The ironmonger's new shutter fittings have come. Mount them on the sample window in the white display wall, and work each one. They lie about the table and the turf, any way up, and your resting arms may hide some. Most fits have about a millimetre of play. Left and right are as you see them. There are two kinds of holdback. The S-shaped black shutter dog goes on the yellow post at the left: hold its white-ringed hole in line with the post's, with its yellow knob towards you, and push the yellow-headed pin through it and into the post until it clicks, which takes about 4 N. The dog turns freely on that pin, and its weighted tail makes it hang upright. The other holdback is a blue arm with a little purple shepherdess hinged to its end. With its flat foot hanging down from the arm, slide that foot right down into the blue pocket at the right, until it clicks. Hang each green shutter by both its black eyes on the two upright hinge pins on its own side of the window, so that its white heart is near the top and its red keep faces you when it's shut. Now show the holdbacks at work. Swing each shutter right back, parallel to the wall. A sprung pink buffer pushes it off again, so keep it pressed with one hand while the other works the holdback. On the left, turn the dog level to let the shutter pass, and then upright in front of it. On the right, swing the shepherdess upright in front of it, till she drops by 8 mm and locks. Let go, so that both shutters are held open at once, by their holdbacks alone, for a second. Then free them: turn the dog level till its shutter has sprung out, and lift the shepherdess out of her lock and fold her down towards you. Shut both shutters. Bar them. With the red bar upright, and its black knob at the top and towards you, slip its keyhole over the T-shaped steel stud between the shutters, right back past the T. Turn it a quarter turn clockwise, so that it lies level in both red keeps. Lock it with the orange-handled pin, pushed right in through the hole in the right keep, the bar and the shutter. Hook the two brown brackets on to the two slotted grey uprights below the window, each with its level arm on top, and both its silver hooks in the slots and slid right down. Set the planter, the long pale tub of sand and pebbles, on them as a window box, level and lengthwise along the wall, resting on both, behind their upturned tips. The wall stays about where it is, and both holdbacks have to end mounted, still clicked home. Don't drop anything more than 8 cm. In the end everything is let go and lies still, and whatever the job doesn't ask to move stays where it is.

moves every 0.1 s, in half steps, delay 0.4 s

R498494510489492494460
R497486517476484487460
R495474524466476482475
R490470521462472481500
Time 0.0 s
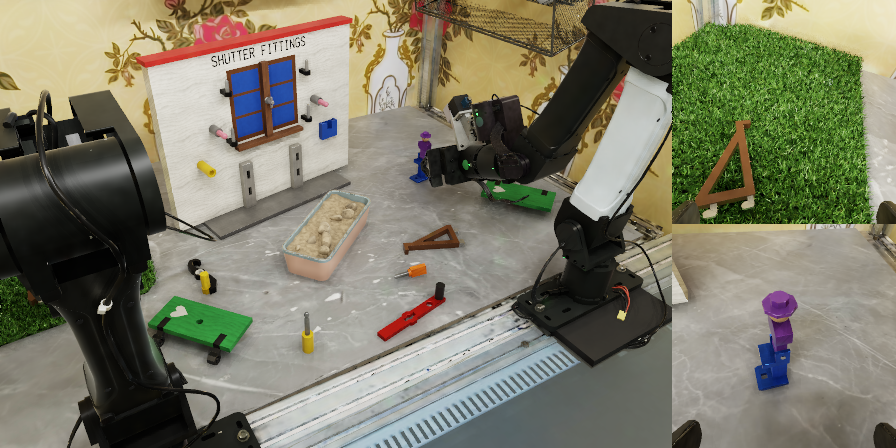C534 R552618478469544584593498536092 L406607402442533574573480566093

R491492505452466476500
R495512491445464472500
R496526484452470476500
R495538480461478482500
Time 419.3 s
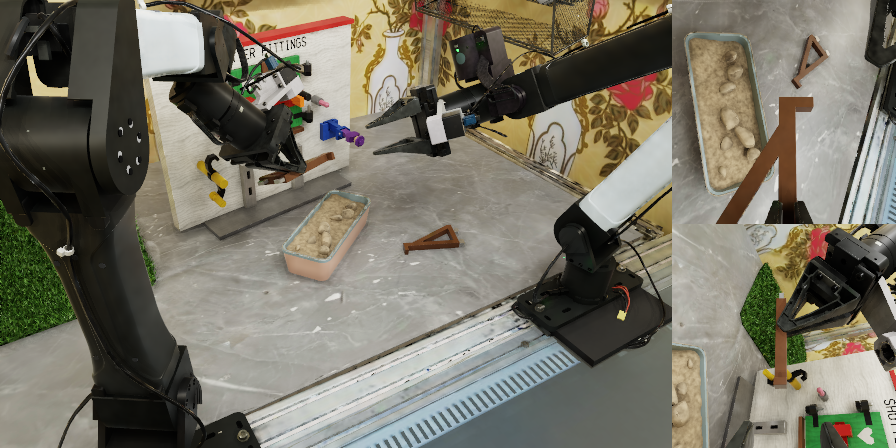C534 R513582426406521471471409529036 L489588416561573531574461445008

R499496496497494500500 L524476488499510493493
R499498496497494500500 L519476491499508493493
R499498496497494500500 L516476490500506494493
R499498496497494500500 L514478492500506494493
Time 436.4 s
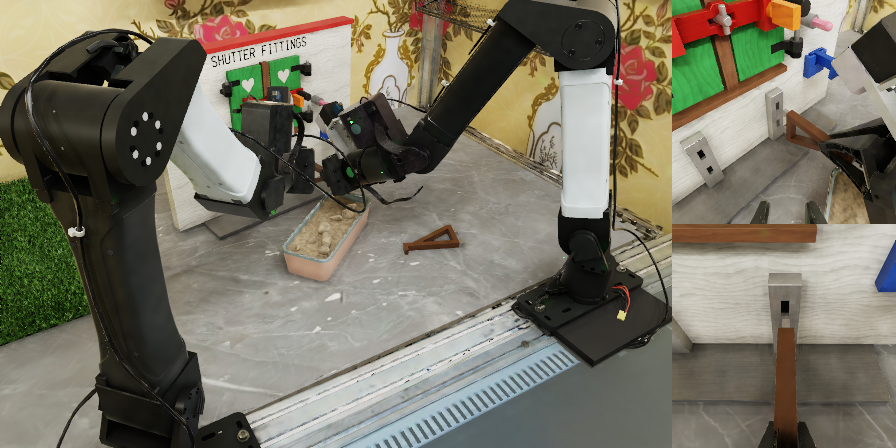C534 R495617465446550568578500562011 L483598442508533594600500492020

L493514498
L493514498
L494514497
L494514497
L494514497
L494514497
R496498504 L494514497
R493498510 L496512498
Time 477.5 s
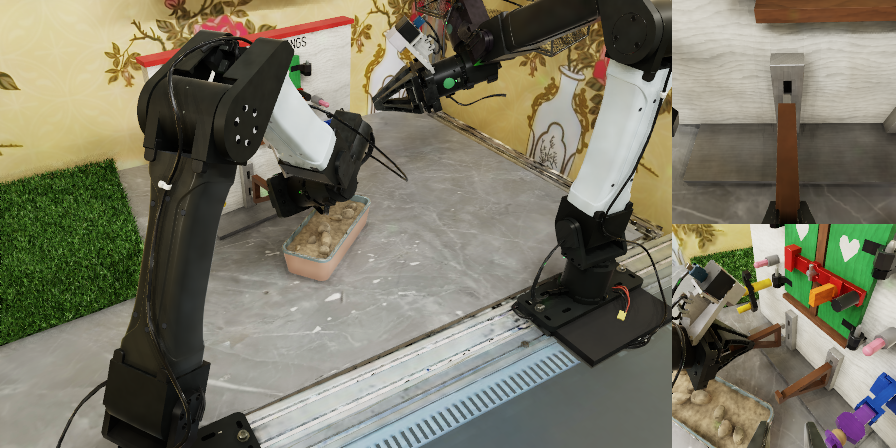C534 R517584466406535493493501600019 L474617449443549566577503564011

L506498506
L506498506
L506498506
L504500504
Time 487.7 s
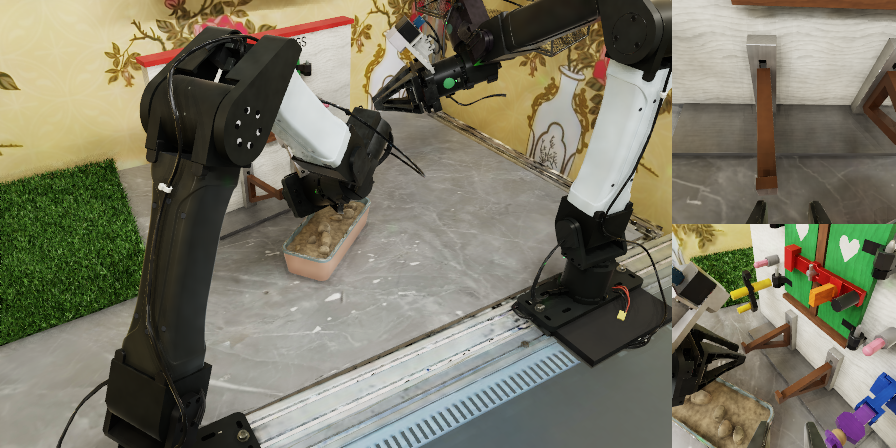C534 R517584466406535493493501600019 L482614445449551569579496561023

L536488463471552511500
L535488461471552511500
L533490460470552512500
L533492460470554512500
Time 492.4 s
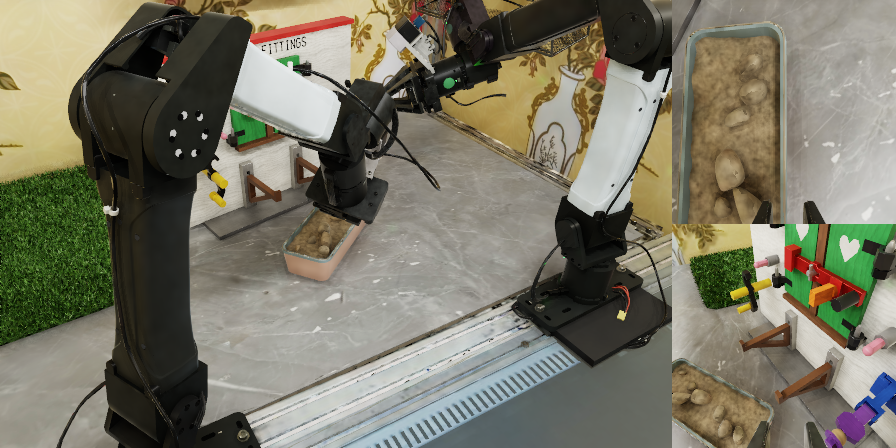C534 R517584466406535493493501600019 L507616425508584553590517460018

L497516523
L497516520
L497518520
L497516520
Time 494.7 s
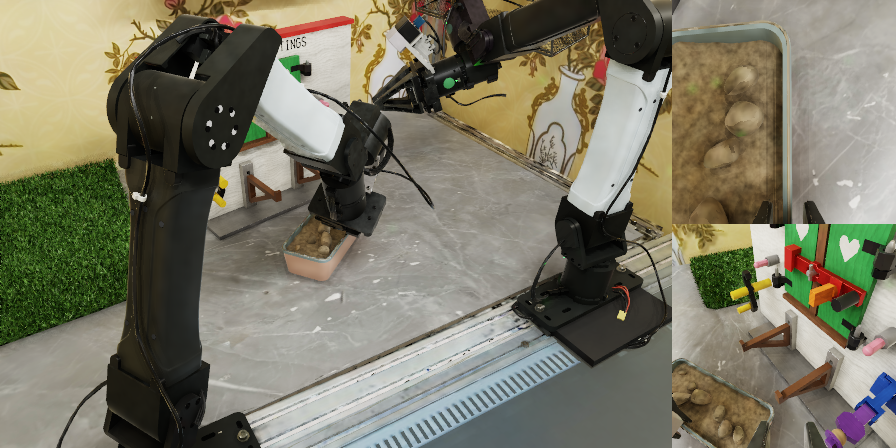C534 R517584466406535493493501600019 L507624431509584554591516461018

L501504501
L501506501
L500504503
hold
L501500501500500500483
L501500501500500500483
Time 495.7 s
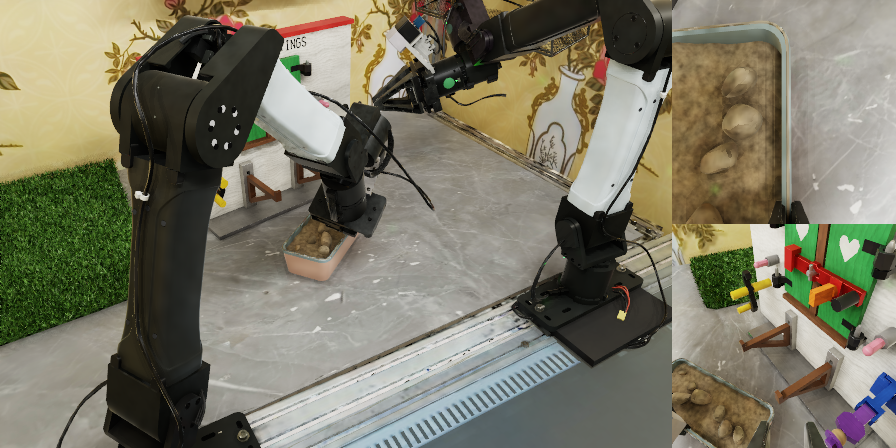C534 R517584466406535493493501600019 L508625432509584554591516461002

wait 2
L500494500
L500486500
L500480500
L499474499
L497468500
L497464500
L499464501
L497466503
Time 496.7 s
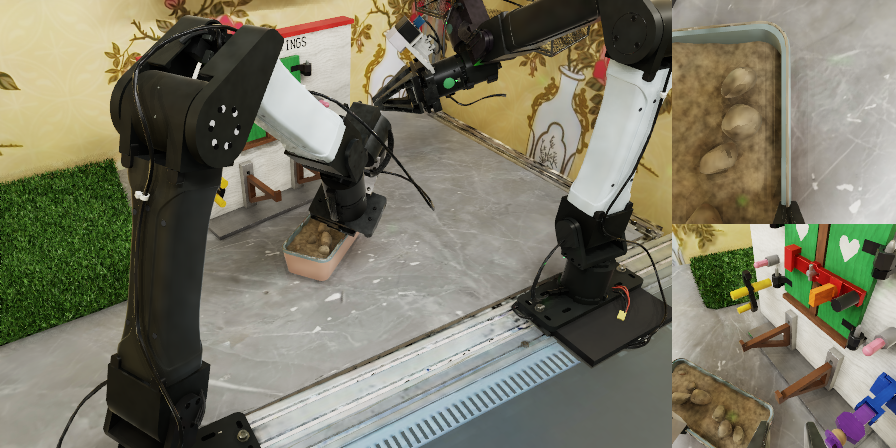C534 R517584466406535493493501600019 L508625432509584553591516460002

L497466503
L498468504
L498468504
L498468504
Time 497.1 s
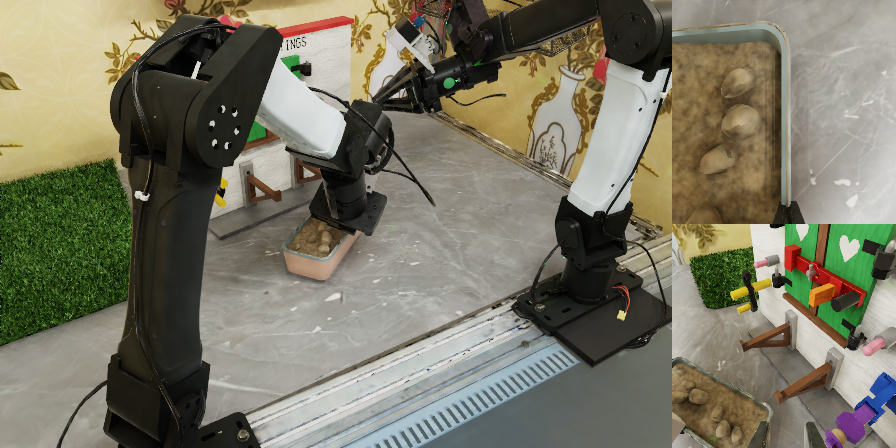C534 R517584466406535493493501600019 L508624431509585552590515460002

L498468504
L498466504
L498468504507500499499
L497470506507500499499
L497470506507500499499
L497470506507500499499
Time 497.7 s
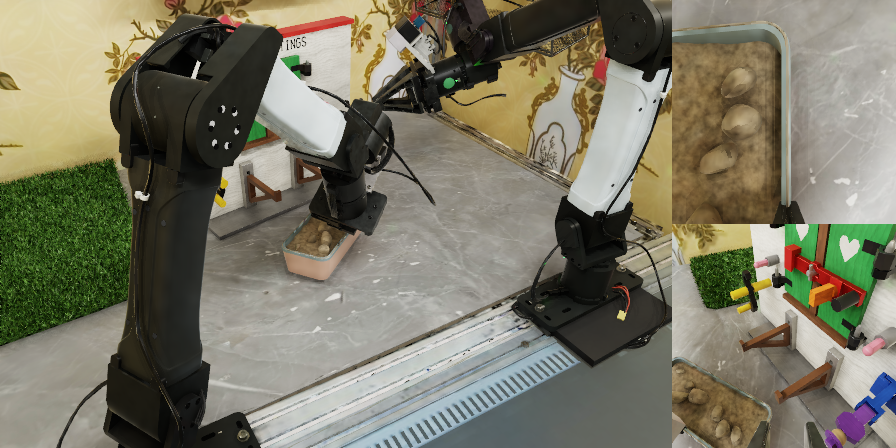C534 R517584466406535493493501600019 L508624431509585551590515460002

L497470506507500499499
L497470506507500499499
L497470506507500499499
L498470507507498499499
L503472511509498497499
L504474516510498496499
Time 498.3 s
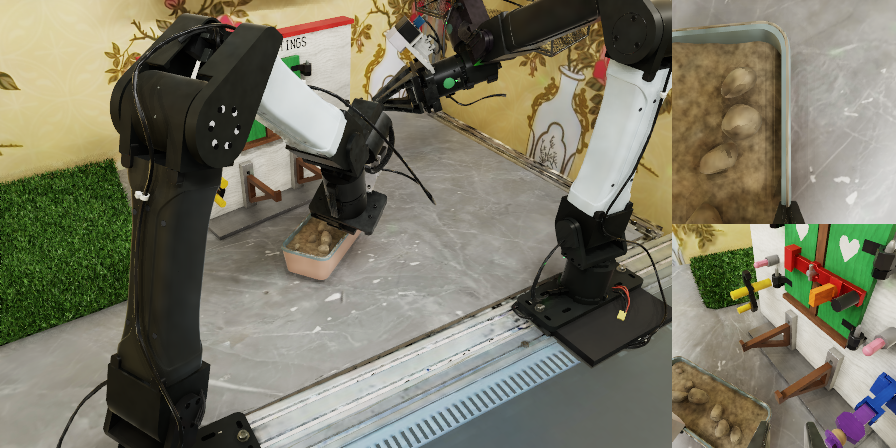C534 R517584466406535493493501600019 L508624431508586551590515460002

L505474520513498496499
L505476520513498496499
L505476520513498496499
L505476520513498496499
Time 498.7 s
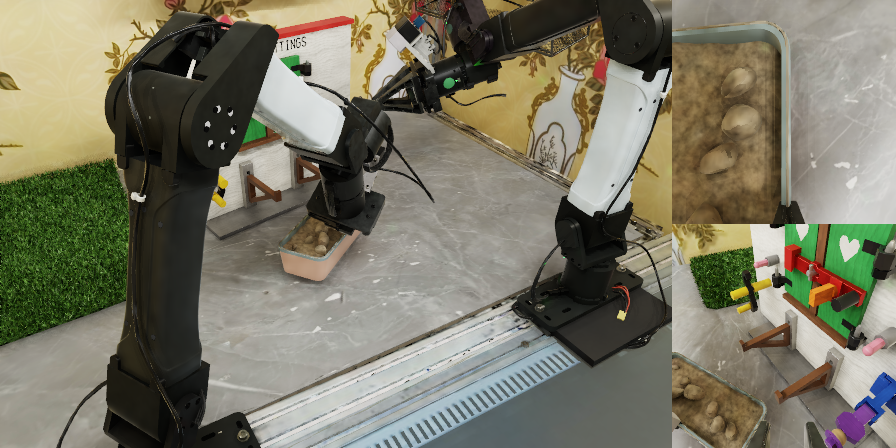C534 R517584466406535493493501600019 L507624429507587549590515459002

L505476520513498496499
L505476520513498496499
L505476520513498496499
L507480519510498496499
L505484517509498497499
L503490511507498499499
L501494510
L501494510
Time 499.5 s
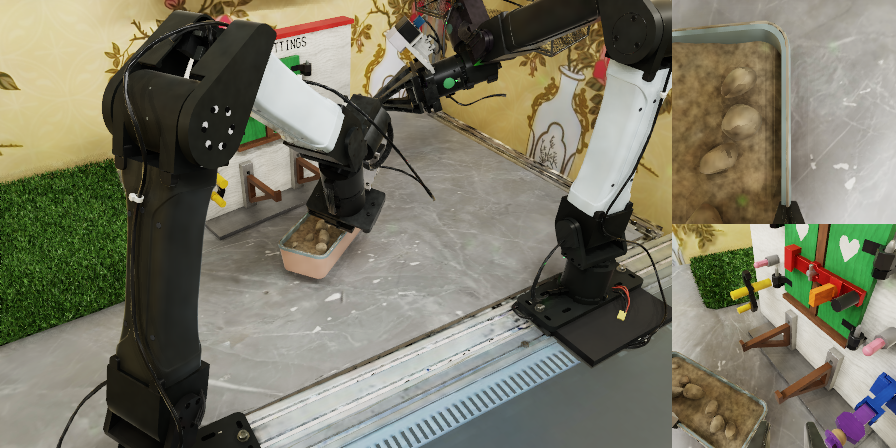C534 R517584466406535493493501600019 L507622430508586550590515459002

L500494508
L500494508
L500494508
L500494508
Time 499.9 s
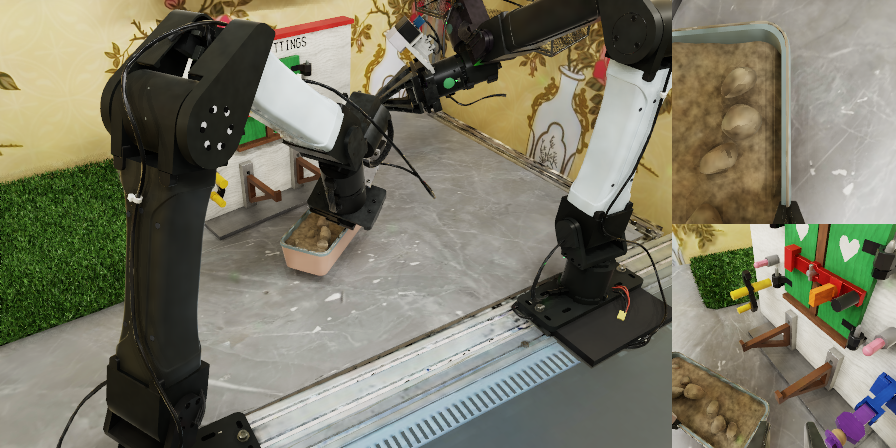C534 R517584466406535493493501600019 L507621430509585552590515460002

L500496508
L503472500504514502499
L509450492504528502499
L509428489503540503499
L510420488500548503499
L509422492497552503499
L510426493496554504499
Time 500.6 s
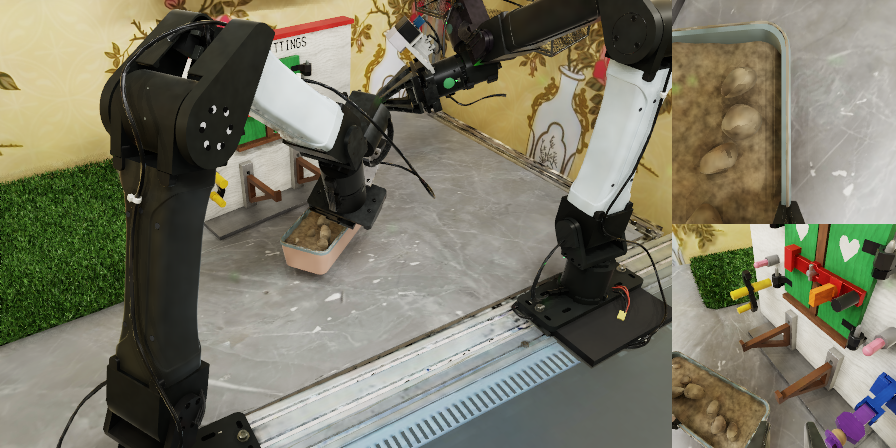C534 R517584466406535493493501600019 L507620430510585552589516458002

L504430499496554504499
L501432501494552503499
L500452503496540501499
L503472503496528498499
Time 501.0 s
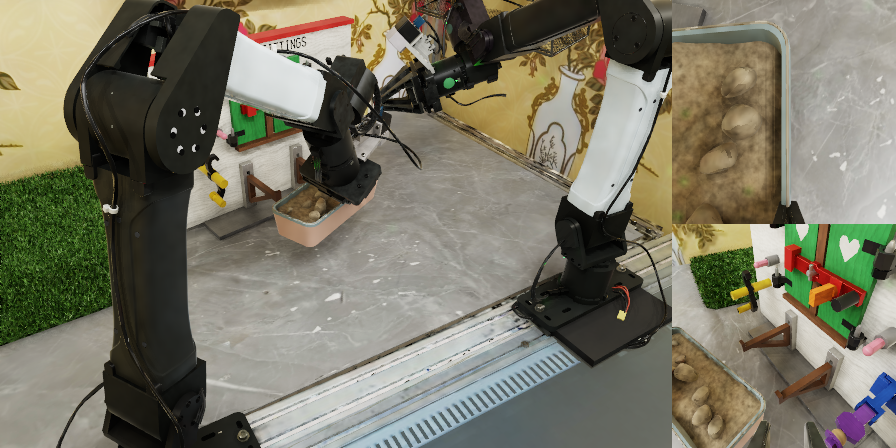C534 R517584466406535493493501600019 L507608430519584551579518442002

L507492502494518497499
L508500500493514496499
L510496507494512494499
L510492516496510493499
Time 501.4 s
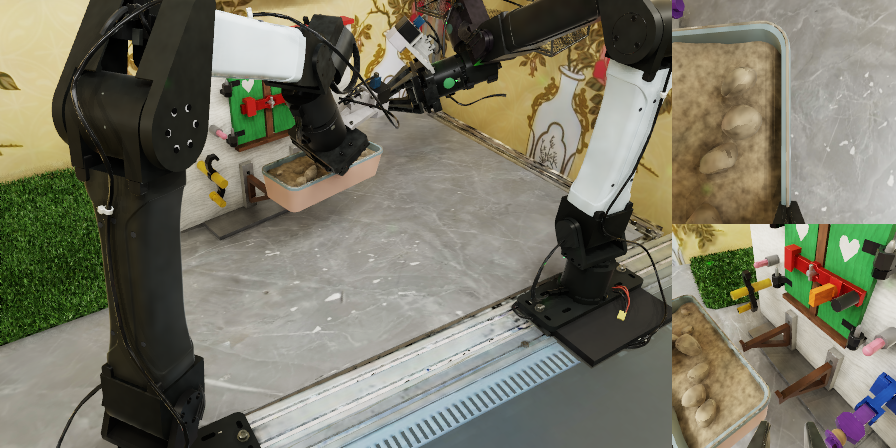C534 R517584466406535493493501600019 L503597433525584548566522428002

L514494517497508491499
L518502513496508493499
L521512508494508494499
L523516503494508494499
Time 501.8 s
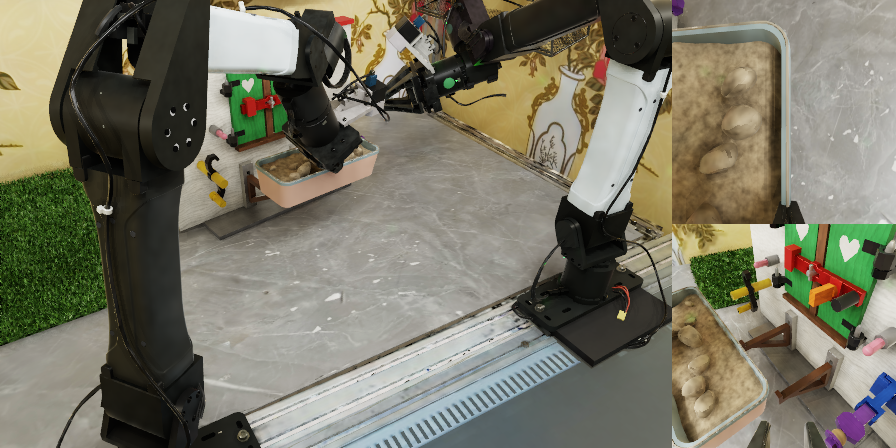C534 R517584466406535493493501600019 L501596432525585546564521426002

L522516506494508494499
L524514508494508494499
L524514508496508493499
L524514508495506491499
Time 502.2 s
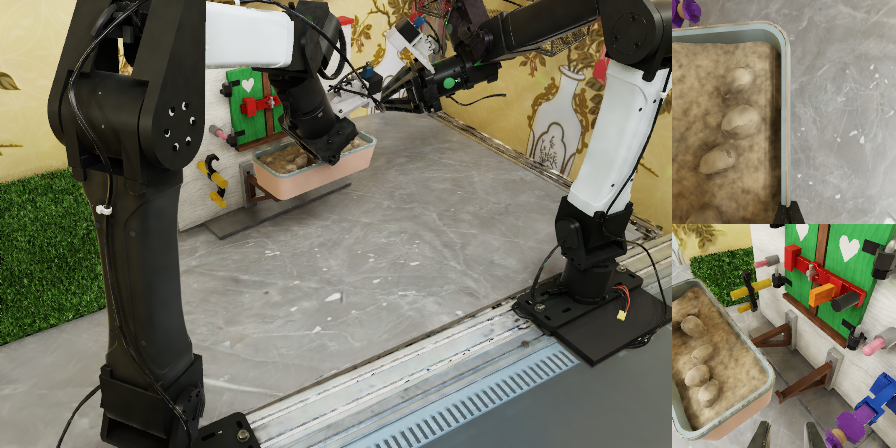C534 R517584466406535493493501600019 L501594433525585547564522426002

L524514508495506491499
L524514508495506491499
L524514508495506491499
L524514508496506493499
L521514508494506494499
L514510506496504496499
L513502505
L510500504
L510502504
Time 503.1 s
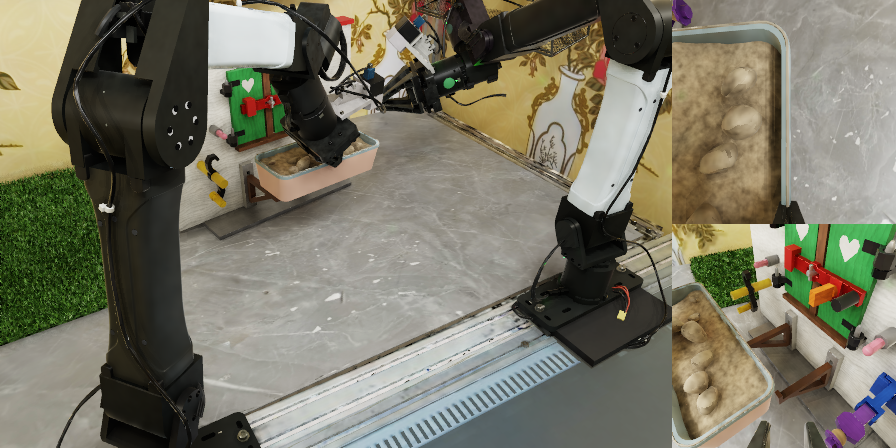C534 R517584466406535493493501600019 L502596433527585544563519425002

L508504503
L508504503
L508504503
L508504500
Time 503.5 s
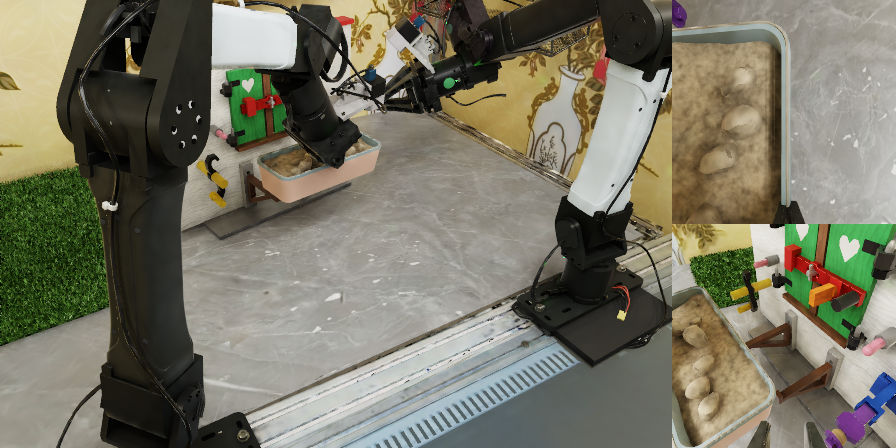C534 R517584466406535493493501600019 L502596434528585544563519424002

L507506502
L507506502
L508506500
L508506500
L493506515
L478506529499504496499
L469510543499504496499
L466514549
L473516547497506497499
L482516542496508496499
L495512524497510494499
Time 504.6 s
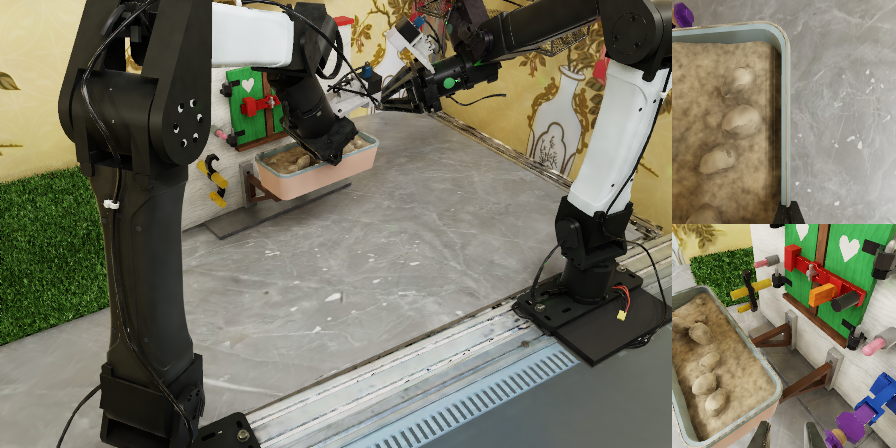C534 R517584466406535493493501600019 L500595436529585544563518424002

L495512521496510493499
L495510518496508493499
L495510524496508493499
L498510518497506494499
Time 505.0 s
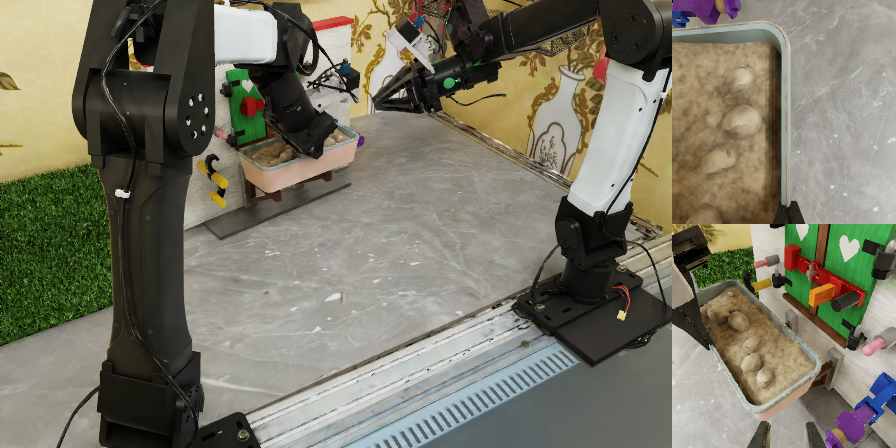C534 R517584466406535493493501600019 L494597444528585545564518425002

L500510511496508496499
L503510509496508496499
L504510510496508493499
L501510513496506493499
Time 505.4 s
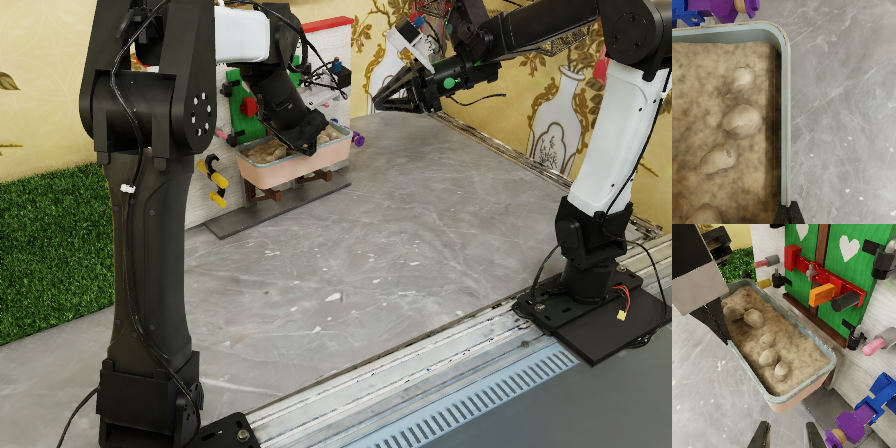C534 R517584466406535493493501600019 L491598448530585544564517425002

L501512513496506493499
L501510513497506494499
L504510507497506494499
L510508502497506494499
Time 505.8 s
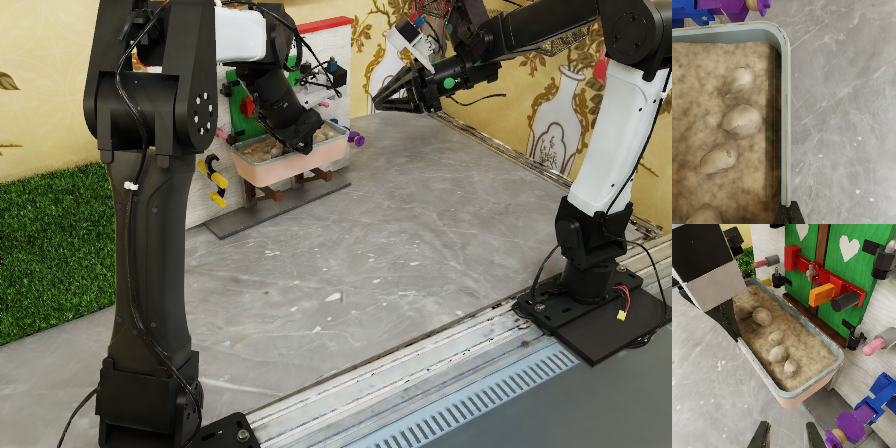C534 R517584466406535493493501600019 L489598450530585544563517424002

L511506500496506493499
L513506499496506493499
L513506499496506493499
L513506499497506494499
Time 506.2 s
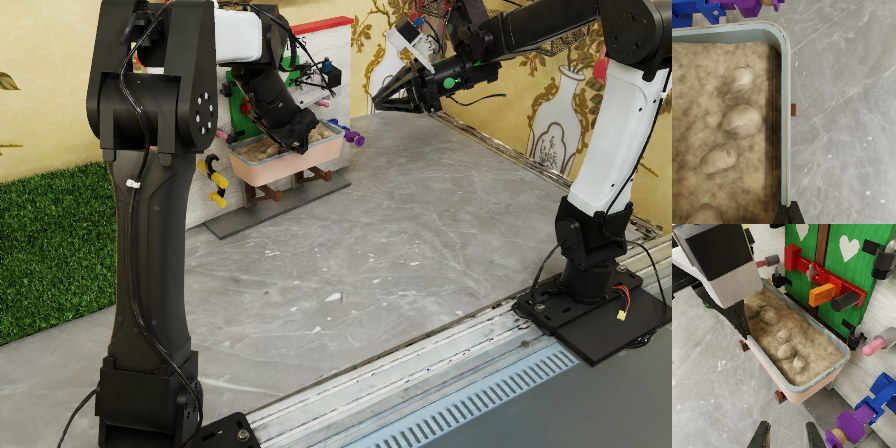C534 R517584466406535493493501600019 L488599452530585544563517424002

L511506500497506494499
L511506500497506494499
L511506500497506494499
L511506500497506494499
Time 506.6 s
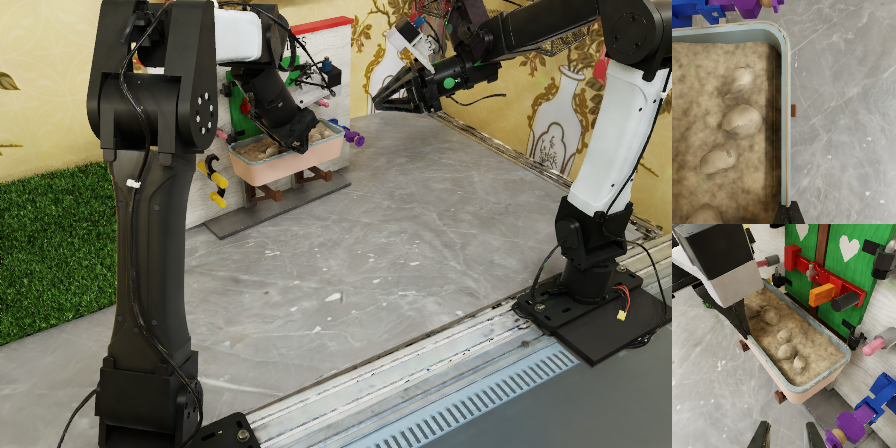C534 R517584466406535493493501600019 L488599452530585544563517424002

L511506500497506494499
L511506500497504494499
L511506500497504494499
L510506499496504496499
L510504499496504496499
L509504497496504496499
L509504497497504494499
L507506496497504494499
L507506496
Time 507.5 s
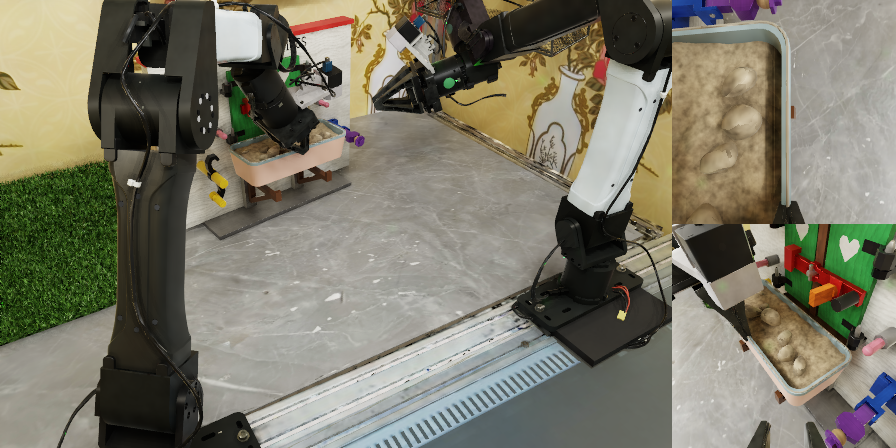C534 R517584466406535493493501600019 L488599452531585543562516424002

L507506496
L507506496
L507506496
L506506497
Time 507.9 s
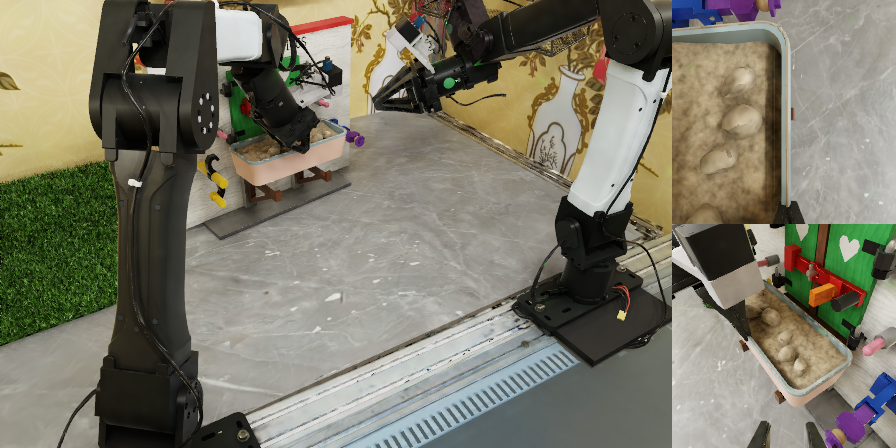C534 R517584466406535493493501600019 L488599452532585543562516423002

L504506499
L501508499
L501508499
L501508499
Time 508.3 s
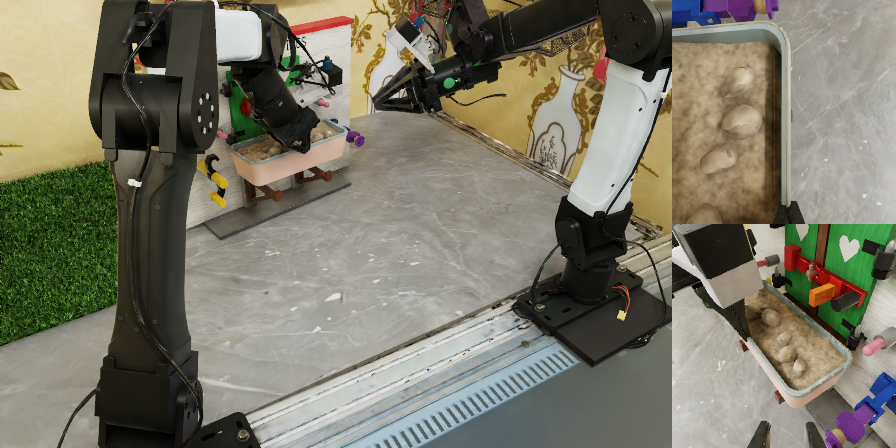C534 R517584466406535493493501600019 L489599452533584543562515423002

L500510503499500501499
L498512507500498503499
L497516508
L495520513
L493520515
L491522520
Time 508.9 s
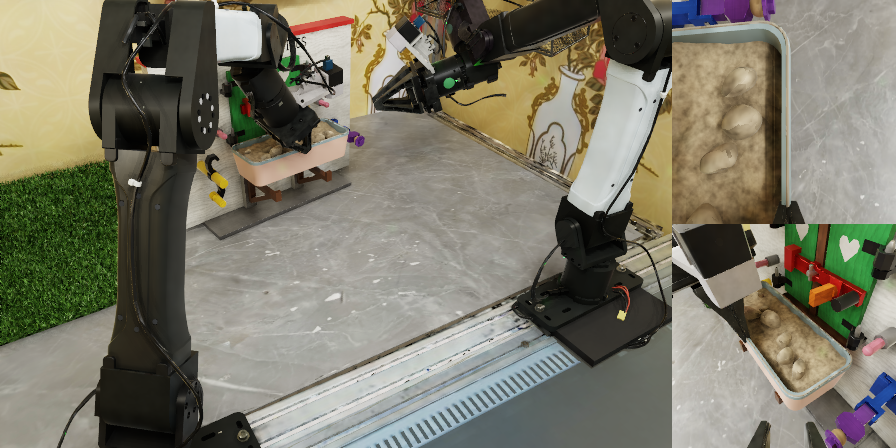C534 R517584466406535493493501600019 L489599452534584542561514422002

L490518518
L491518517
L493518515
L495514513
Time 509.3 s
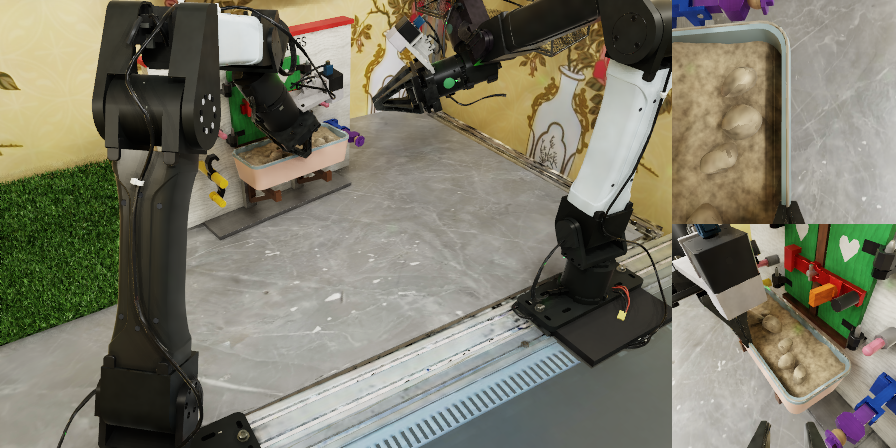C534 R517584466406535493493501600019 L489601453534585541561513422002

L498518510
L498524507
L498524504
L499524501
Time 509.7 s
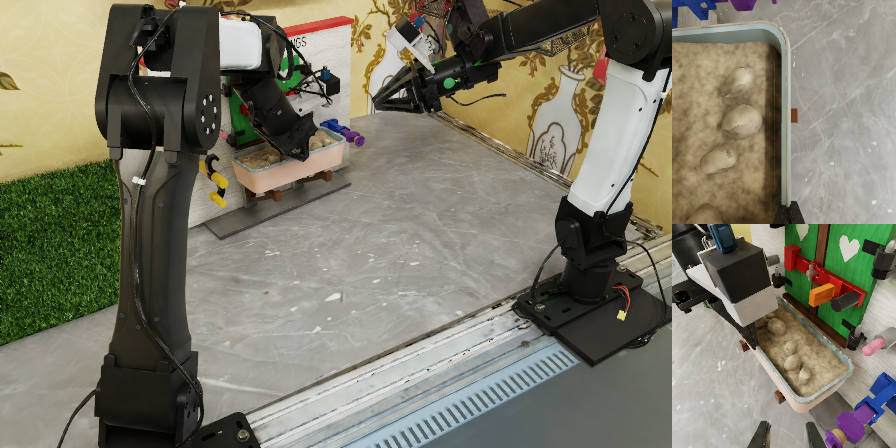C534 R517584466406535493493501600019 L488603454533585542562514423002

L497520500
L497516500
L497514500
L499510501
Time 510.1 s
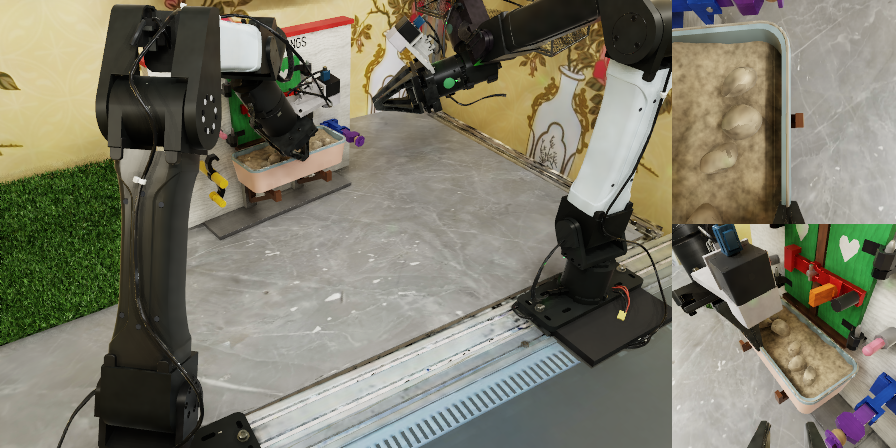C534 R517584466406535493493501600019 L488604455533584543562515423002

L499510501
L497510500
L497510500
L497510500
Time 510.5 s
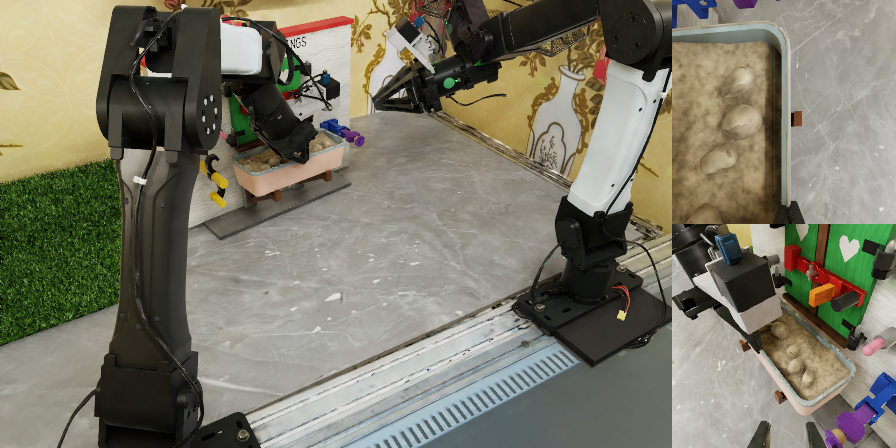C534 R517584466406535493493501600019 L488605455533584542562515423002

L497510500
L497510500
L497510500
L497510500
L497510500
L497508500
L497508500
L497506500
L497510500500496503499
L497514500500496506499
L497512500500496506517
L497508500498496504517
L497510497497496506513
L496520482489496505500
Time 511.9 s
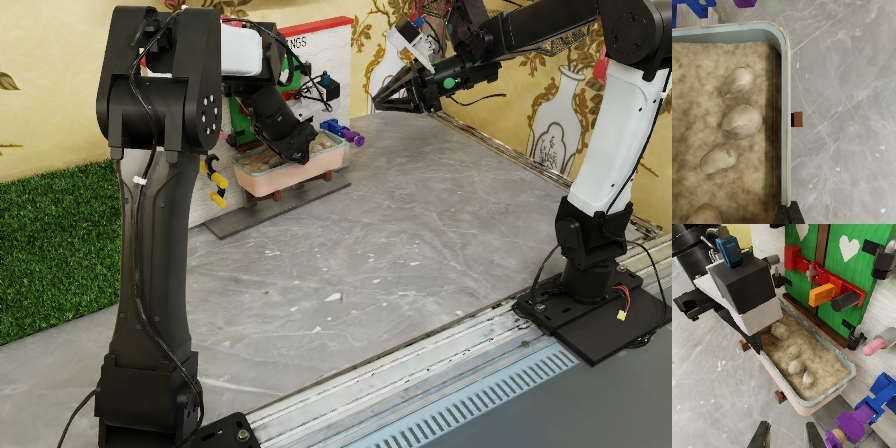C534 R517584466406535493493501600019 L488606455533584543562515423002

L494528473484496507500
L492532469481496507500
L492532466481496507500
L494534464479496507500
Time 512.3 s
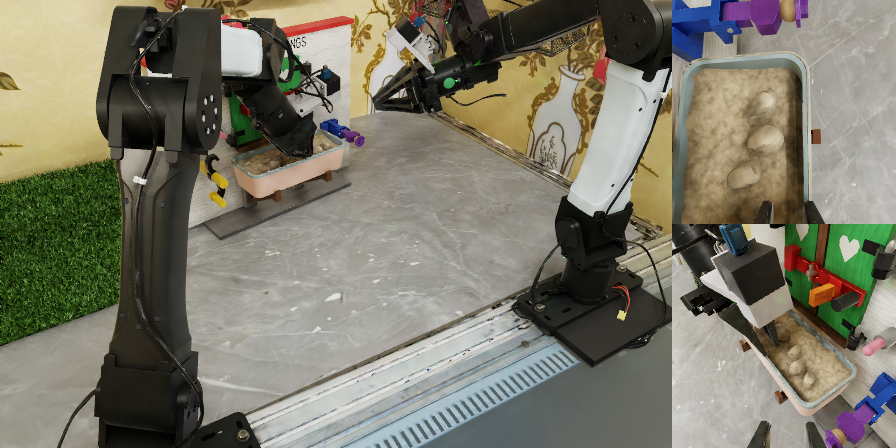C534 R517584466406535493493501600019 L488603459534580549562520424018

L488522459479496507500
L484510452479498504500
L480498444479498504500
L477486439479498504500
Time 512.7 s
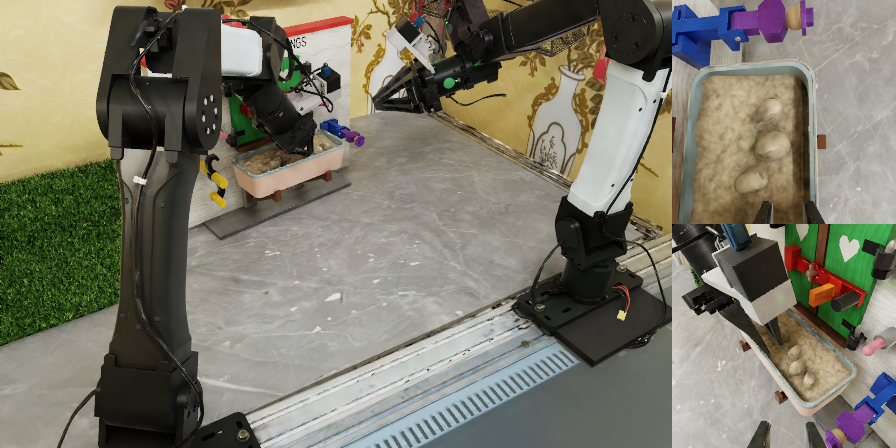C534 R517584466406535493493501600019 L488603460534579550562521424018

L479478432477496502523
L482478426476498504523
L492480411474498502512
L500482398474500502500
